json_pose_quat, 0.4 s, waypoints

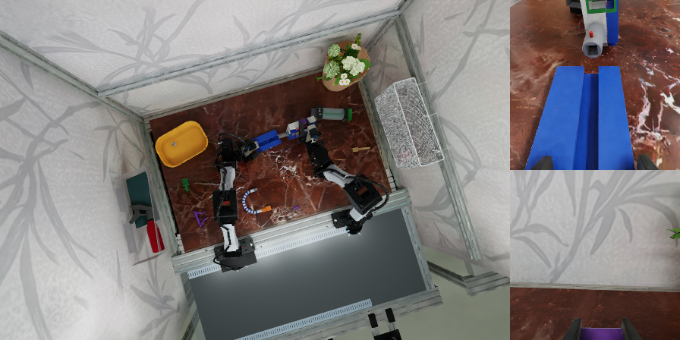R 496 -167 178, 100 6 -1, 6 -100 -1, 28. L 459 54 31, 13 -92 -38, -99 -15 0, 58. Camera 285 116 1378, 5 -1 -100, -27 -96 0
{"right": {"position": [0.496, -0.167, 0.178], "rotation": [0.025, -0.712, -0.018, -0.702], "gripper": 0.028}, "left": {"position": [0.459, 0.054, 0.031], "rotation": [0.366, 0.628, -0.542, 0.423], "gripper": 0.058}}

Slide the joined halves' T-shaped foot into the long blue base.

{"right": {"position": [0.496, -0.154, 0.176], "rotation": [0.019, -0.700, -0.015, -0.713], "gripper": 0.016}, "left": {"position": [0.462, 0.076, 0.030], "rotation": [0.368, 0.626, -0.545, 0.419]}}
